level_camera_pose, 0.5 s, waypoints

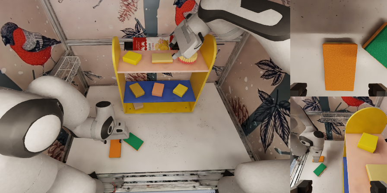R 119 347 557, -64 77 -1, -2 0 100, 76. L -201 809 333, 2 97 -26, 100 0 6, 78. Camera 894, -1 77 64, 100 1 0
R530587389436577499498500600076 L450702333502597474600500506078

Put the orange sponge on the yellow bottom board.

R530587389436577499498500600078 L451719331502597474600500506078
